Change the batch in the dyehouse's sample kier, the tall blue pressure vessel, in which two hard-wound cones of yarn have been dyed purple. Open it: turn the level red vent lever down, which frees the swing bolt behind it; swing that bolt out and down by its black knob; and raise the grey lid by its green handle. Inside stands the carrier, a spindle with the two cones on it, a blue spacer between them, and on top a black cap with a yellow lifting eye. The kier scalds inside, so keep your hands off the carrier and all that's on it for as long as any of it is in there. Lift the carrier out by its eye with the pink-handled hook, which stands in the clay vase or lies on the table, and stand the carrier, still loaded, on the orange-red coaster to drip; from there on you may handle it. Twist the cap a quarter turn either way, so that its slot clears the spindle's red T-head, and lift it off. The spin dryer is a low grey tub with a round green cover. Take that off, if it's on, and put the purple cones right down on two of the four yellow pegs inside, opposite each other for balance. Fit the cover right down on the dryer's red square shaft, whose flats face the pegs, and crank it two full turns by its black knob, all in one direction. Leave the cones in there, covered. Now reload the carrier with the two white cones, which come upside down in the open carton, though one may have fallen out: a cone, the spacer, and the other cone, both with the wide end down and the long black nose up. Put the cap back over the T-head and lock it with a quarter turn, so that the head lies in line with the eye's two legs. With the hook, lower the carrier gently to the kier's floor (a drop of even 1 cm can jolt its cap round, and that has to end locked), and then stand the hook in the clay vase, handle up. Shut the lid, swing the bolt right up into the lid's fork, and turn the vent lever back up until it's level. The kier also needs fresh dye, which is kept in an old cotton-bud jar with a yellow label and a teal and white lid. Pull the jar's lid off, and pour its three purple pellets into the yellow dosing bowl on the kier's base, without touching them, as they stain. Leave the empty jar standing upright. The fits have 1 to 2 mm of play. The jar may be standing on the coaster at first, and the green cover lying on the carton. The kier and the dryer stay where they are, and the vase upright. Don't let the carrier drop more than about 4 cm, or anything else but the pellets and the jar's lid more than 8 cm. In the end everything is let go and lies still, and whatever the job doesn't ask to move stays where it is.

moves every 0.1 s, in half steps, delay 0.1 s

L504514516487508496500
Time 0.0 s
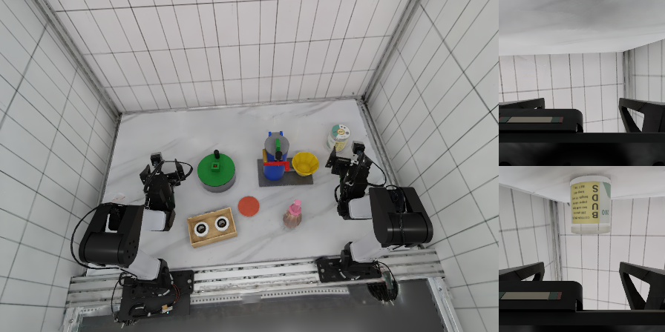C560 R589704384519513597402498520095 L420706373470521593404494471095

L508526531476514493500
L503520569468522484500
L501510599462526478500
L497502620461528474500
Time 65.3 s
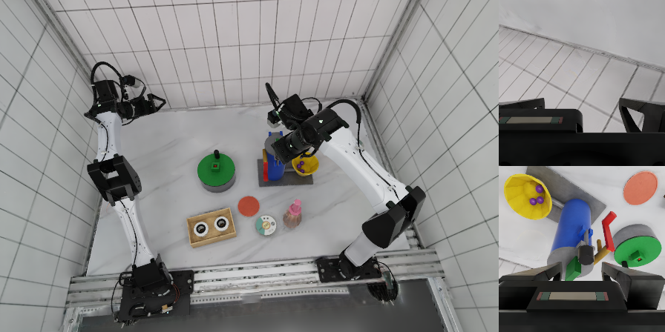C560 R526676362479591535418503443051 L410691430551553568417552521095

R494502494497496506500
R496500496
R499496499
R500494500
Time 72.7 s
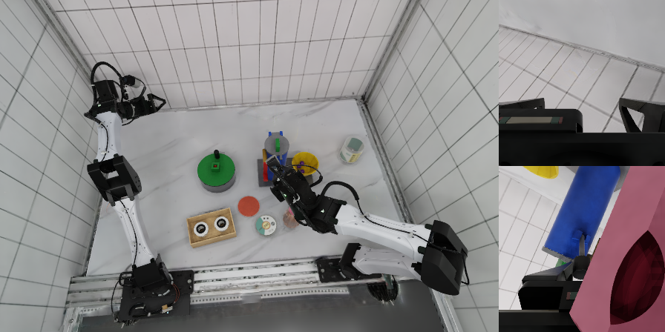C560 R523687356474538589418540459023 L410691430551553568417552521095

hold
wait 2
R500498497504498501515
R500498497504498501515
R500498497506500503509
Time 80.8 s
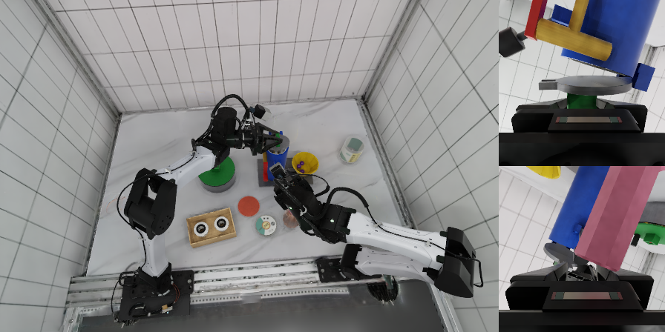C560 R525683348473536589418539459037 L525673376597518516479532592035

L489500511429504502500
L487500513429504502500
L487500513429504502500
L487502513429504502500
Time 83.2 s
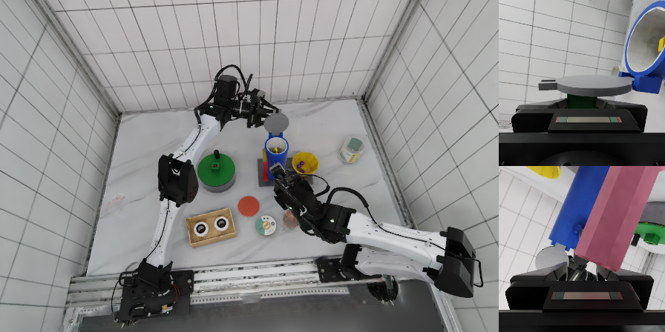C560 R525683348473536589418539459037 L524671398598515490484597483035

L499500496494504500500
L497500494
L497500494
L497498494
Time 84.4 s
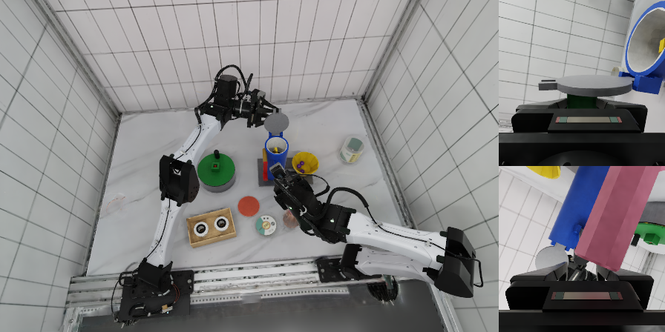C560 R525683348473536589418539459037 L524671398598515489484597482035

L497500494
L497500494
L497500494496502501514
L497500494496502501513
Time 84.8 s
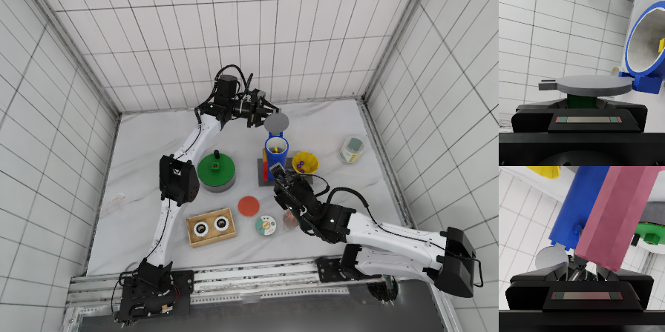C560 R525683348473536589418539459037 L524671398598515489484597482035

L497500497497500500509
L499494504
L500492506506498497500
L501492504
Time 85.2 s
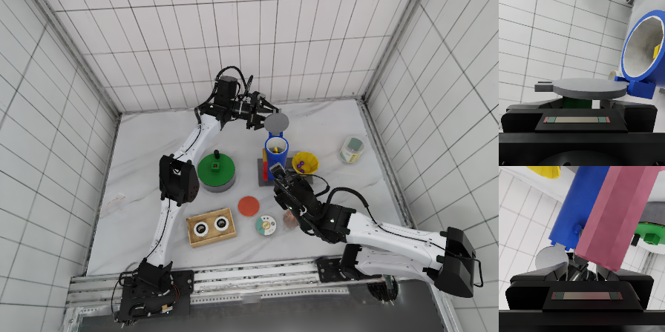C560 R525683348473536589418539459037 L524672397598515487483596479047

R506514494490494484509 L482492501
R511528489481488469509 L462492501500500500500
R520524475465478453505 L452486505
R527512465457472444500 L446486511501498501500
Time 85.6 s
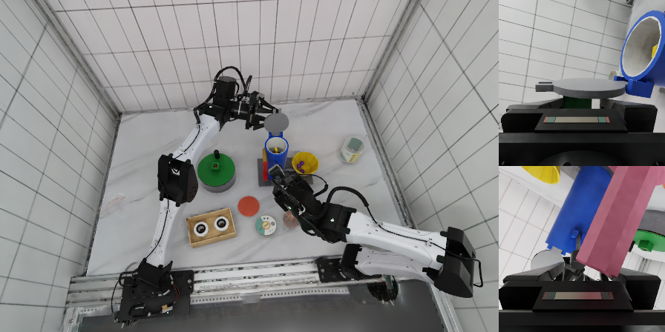C560 R525686347473542586422543454046 L521672397598514487483596480047

R533498448448464447500 L463486508
R541502433441458448500 L486502500
R545508417435452460500 L503506494
R544510407433446468500 L506508494
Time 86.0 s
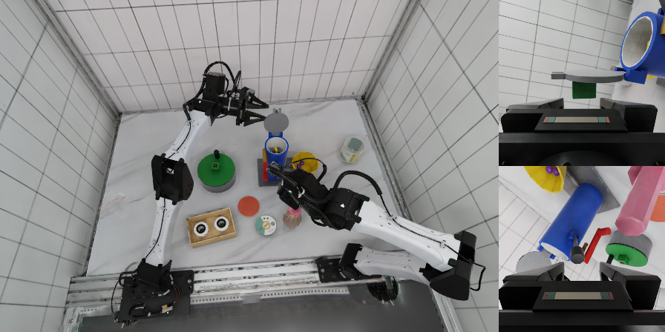C560 R528681343471563571439545435046 L515669399598515489483597480047

R542506400432442488500 L509506494
R540496394435440505500 L509508494
R537500394443442525500 L507508499
R531502392449442539500 L506508500
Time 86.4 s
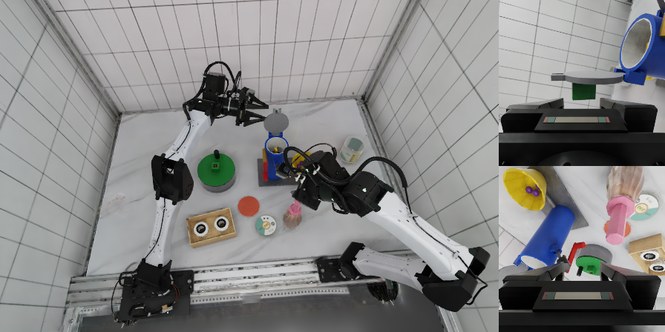C560 R535679334461581544456525414046 L514669399598515489483597480047

R524504398464448555500 L506508500
R517510403472452563500 L506514500
R510516415489464572500 L503514500
R505512428503472578500 L501510501
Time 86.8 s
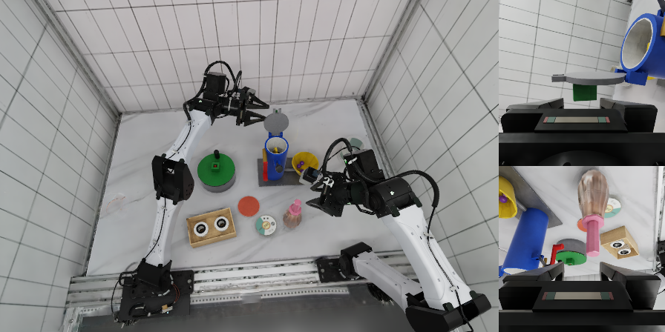C560 R543681326438573527463504407046 L515669399598515488483597481047

R499516445517484578500 L500504500
R495516463529494578500
R493522482540504567500
R499524501547512554500
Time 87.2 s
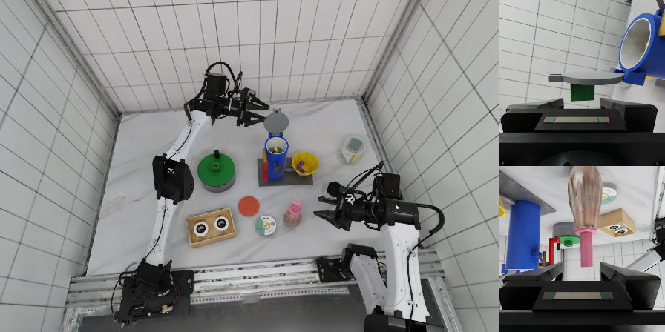C560 R548689322420549535460499409046 L515670399598515488483597481047

R479512507531510537500
R462500509511506526500
R455480497498496521500
R469480494484498518500
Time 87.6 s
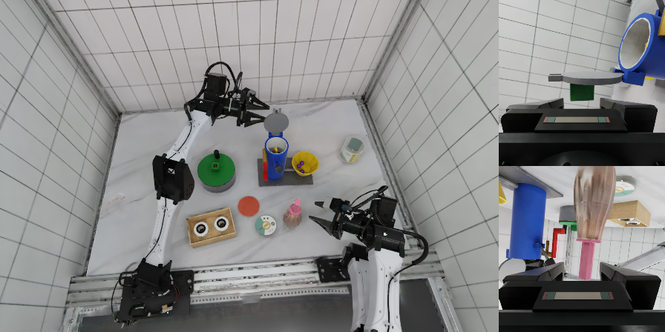C560 R544694322415529544457512410046 L515670399598515488483597480047

R489490503480504514500
R496500499481504510500
R497506497484502507500
R497508494487502504500
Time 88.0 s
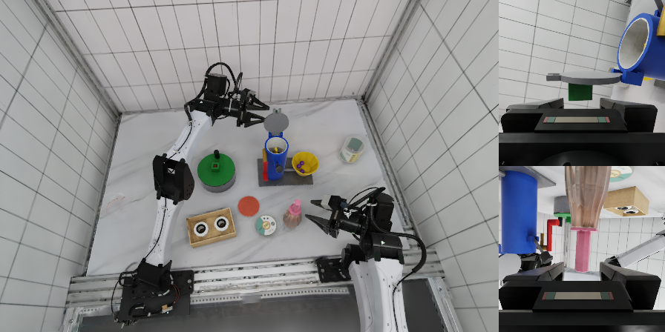C560 R542691322414526544457507410046 L515670399598515488483596480047

R497508494490500504500
R497508494490500504500
R497508494491500503500 L500496500
R497504494494500503500
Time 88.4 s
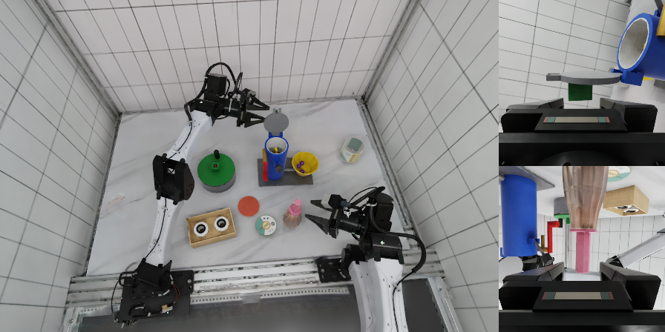C560 R542691322414527544456503410046 L515670399598515488483596480047

R499502496
R500502497
L500496500
hold
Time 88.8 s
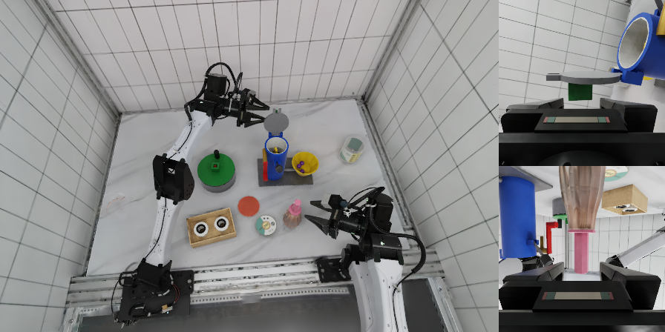C560 R541691322414526543456502410046 L515670399598515488483597480047

hold
hold
hold
hold
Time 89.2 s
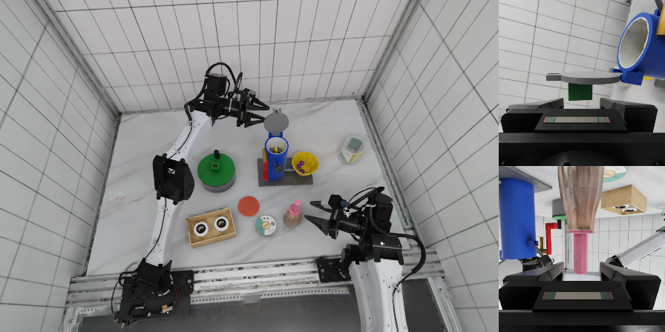C560 R541692322414527543456501410046 L515670399598515488483597480047

hold
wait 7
R500494520509508497500
R499486542514516495500
R482486551514516497500
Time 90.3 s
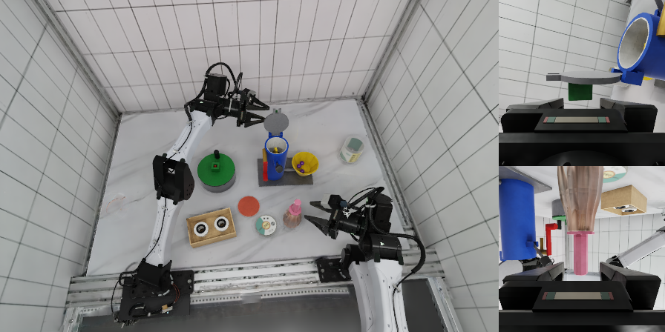C560 R541692322414527543456502410046 L515670399598515488483596480047

R474484553511518500500
R472484552507518504500
R482478554508522506500
R491480545506520506500
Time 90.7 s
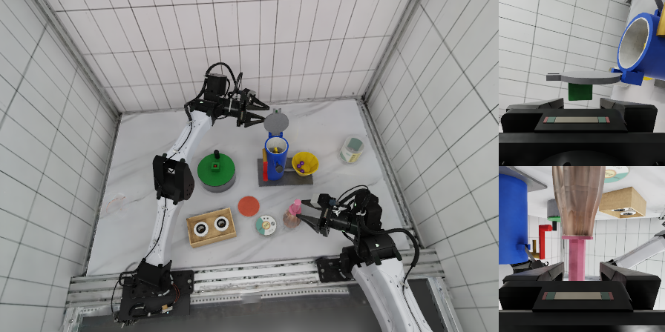C560 R535694324413528541458503409046 L515670399598515488483596480047

R494484531504514504500
R494486520504508504500
R493490513503504503500
R490494510503502503500
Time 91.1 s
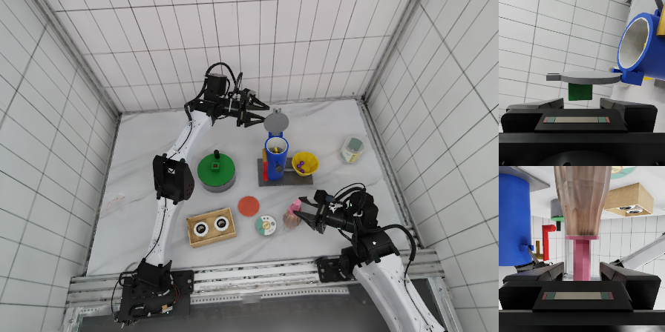C560 R533694326414528543456502410046 L515670399598515488483596480047

R490494507503502503500
R491492508503502503500
R496488513503504503500
R498486516506506503500
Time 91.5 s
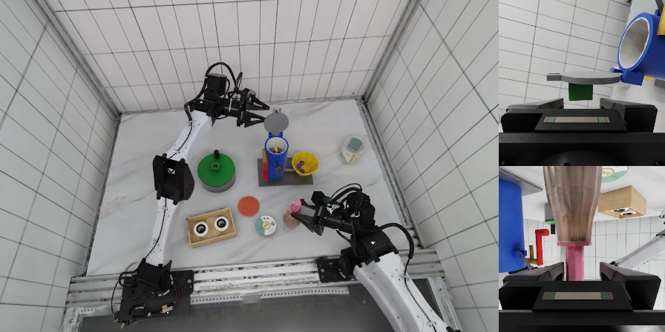C560 R531695324413529540458500409046 L515670399598515488483596480047

R498484516506506503500
R500482514508506503500
R500482514508506503500
R501482516508506503500
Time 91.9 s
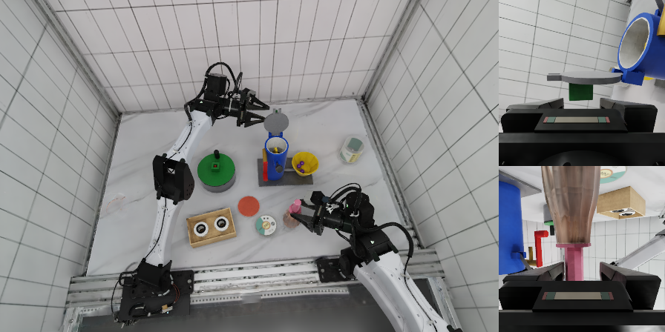C560 R531696324413529539459499409046 L515670399598515488483597480047

R500484514508506503500
R501488510506504503500
R500494506
hold
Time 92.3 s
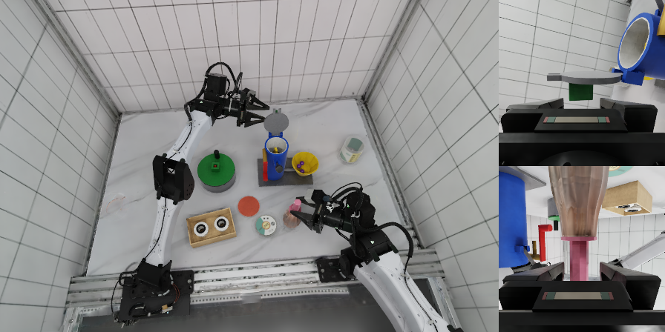C560 R531694326413526542457501410046 L515670399598515488483597480047

hold
hold
hold
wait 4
R500500500499500499463
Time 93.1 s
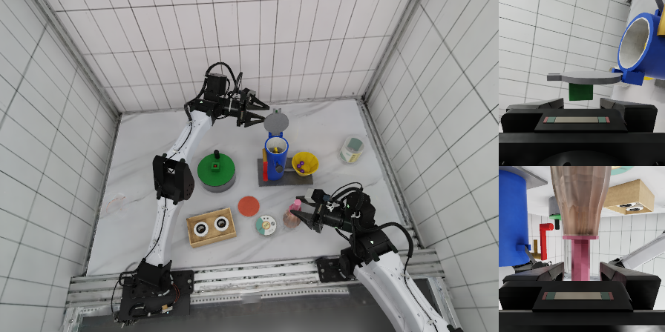C560 R531694327413526543456502410046 L515670399598515488483597480047

R500500500499500499463
R500500500499500499481
R501500499499500499489
R501500499499500499489
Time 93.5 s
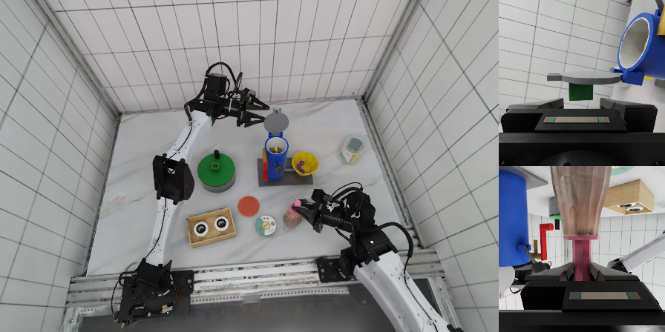C560 R531694327414526543456502410021 L515670399598515488483597480047

R501500499499500499489
hold
hold
hold
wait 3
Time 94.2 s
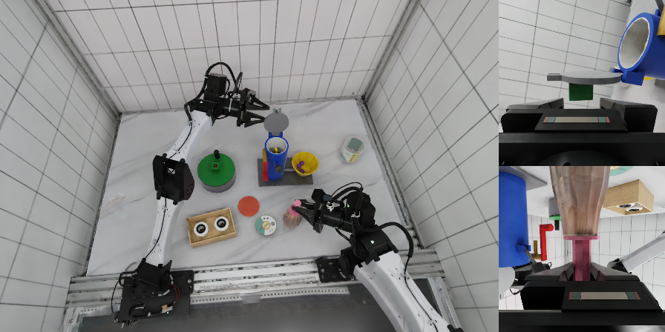C560 R531694326414527543456501410021 L515670399598515488483597480047

hold
R500488497 L483514505501494504500
R500476494496500499490 L467526509504490510500
R501452496 L428542520515484516500
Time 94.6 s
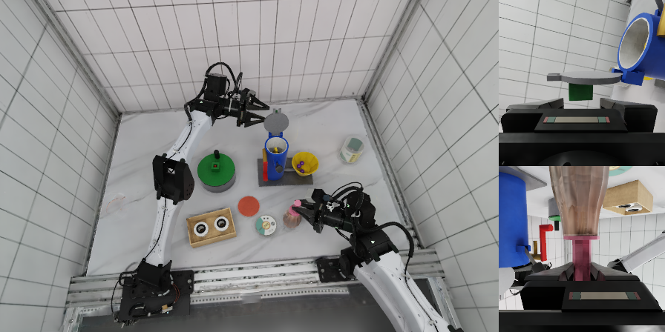C560 R531693326414528542456500410021 L515671398598515488483596480047

R501430496497500500490 L389552532525480520500
R500412497 L355556546534474526500
R500406497 L341554552541472527500
R496400496504496501490 L344552546541474530500
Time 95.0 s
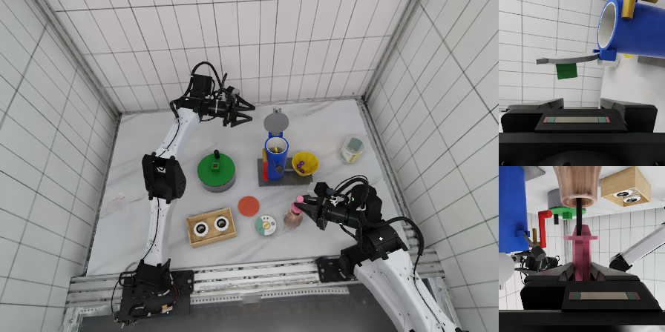C560 R532683326414529542456499410021 L499675404597524501477597491047

R494394494507494504490 L352548540542478532500
R497392531514492506490 L357546539543478533500
R498392569521492507490 L357548539541478536500
R497410612520494506490 L354546542541478536500
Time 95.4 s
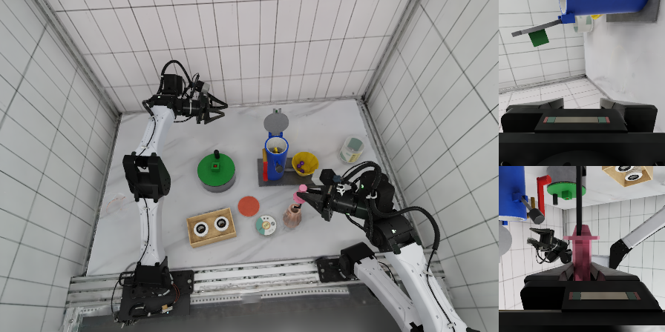C560 R532666328414528542456500410021 L476679411592534521464593506047

R494422629518494504490 L349540549543478539500
R480422628521494505490 L348546547539476540500
R471416625521496505490 L347550549536476540500
R459416624520496506490 L347544552536476543500
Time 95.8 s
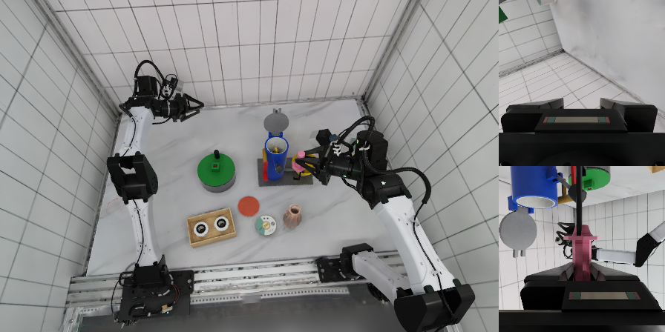C560 R531660351415531543454497411021 L452684418581543540447583517047

R454412622520500506490 L345536556538476544500
R442416615520498506490 L345540553533476546500
R435422611518498507490 L347546552528476546500
R454462573513500507490 L366558543519480537500
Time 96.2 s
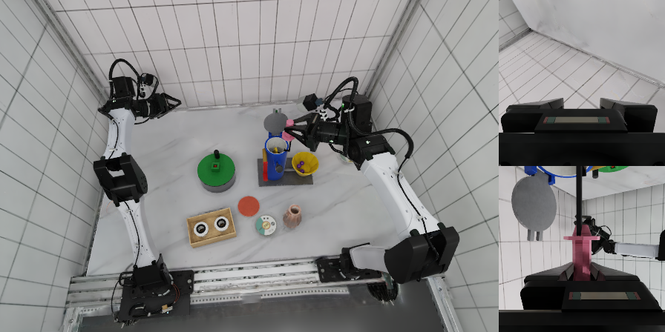C560 R523651372414530542456500410021 L429684425565549558430567523047

R474502539508502506490 L383568538512484530500
R491516508504502504490 L418562527507490521500
R494512500504500504490 L442546520505494517500
R494496500507500504490 L466536514503496511500
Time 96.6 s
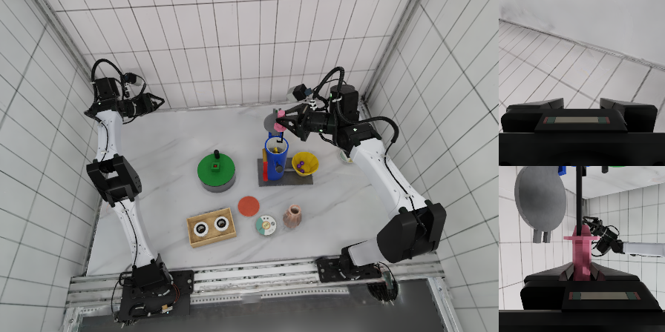C560 R519654379414530542456499410021 L414686429554551567420556522047

R494488500508500506490 L479536512501498507500
R494486500508500506490 L481542510
R494486500508500506490 L483542508
R496486499508500506490 L483542508
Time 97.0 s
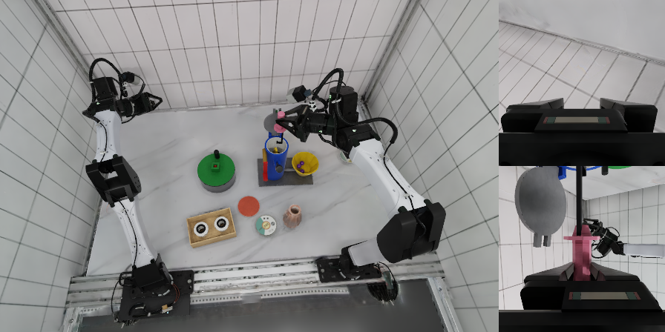C560 R519654379414530542456499410021 L412686429552551568419553523047

R496486499507500504490 L483542508
R496484499507500504490 L484544507
R497482497507500504490 L487540504493498501500
R500484497506500503490 L493530501
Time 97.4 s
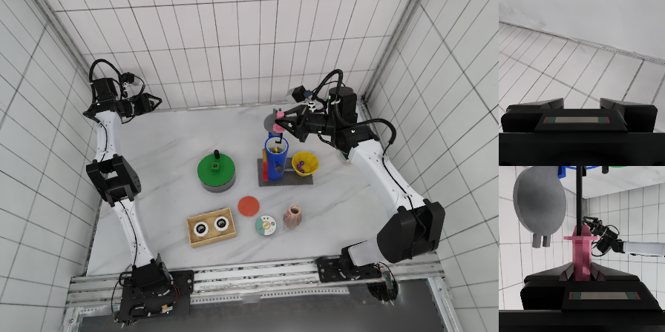C560 R518654379414529542456499410021 L411688430551551569418552523047

R501490496 L499514499
R501490496 L503496497
R500494497 L503488497
L503488497
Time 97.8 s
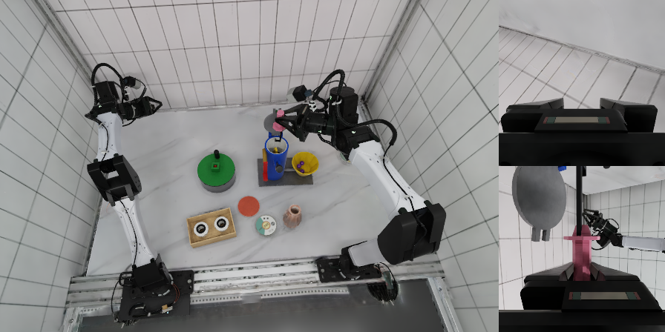C560 R518653379414527543456501410021 L410692431551553568417552521047

L503488497
L503488500
L503492500
L503492500
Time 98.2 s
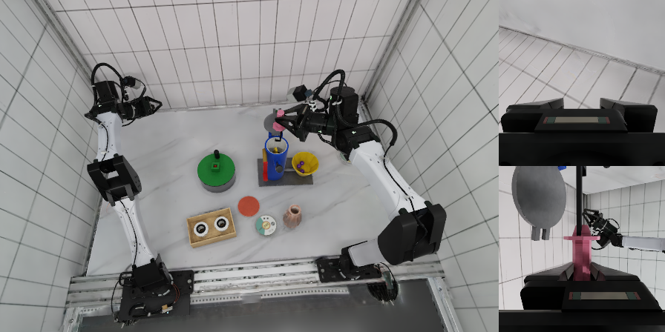C560 R518653379414527543456501410021 L410692430551553568417552521047

L503496500
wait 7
R506500497
R511498497501500501490
R517494495
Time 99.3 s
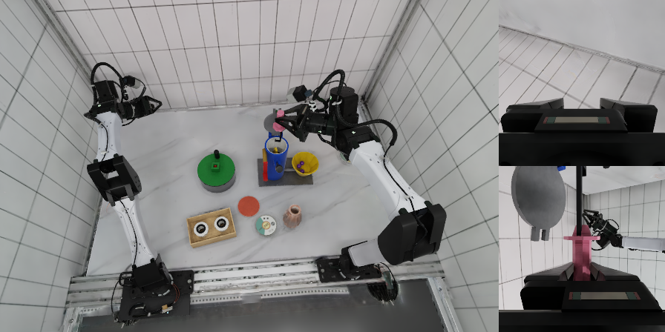C560 R518653379414527542456501410021 L410691430551553568417552521047

R520492492506498503490
R520492489504496504490
R521502490
R518510493501498501490 L500496500
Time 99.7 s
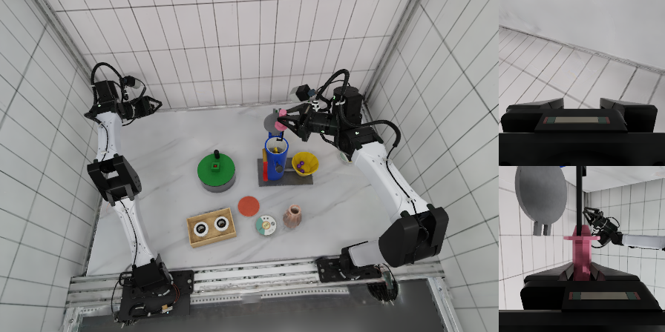C560 R520651378413525543456501410021 L410692430551553568417552521047

R517514495 L500494500
R511514494 L500494500
R507516496 L500494500
R506520497504496501490 L500494500
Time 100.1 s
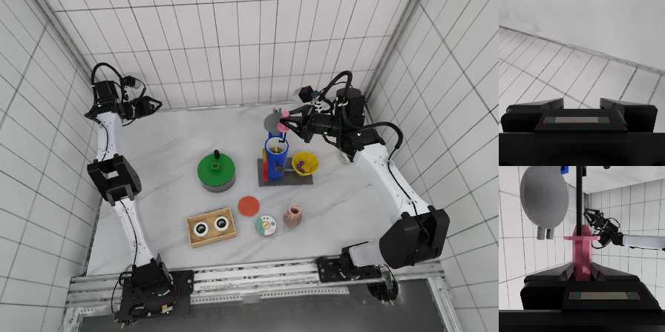C560 R522652378414526543455500411021 L410692430551553568417552521047

R504516499507496502490 L500496500
R504514499507496502490 L500494500
R506512500508498503490 L500496500
R506514500507498502490 L500496500
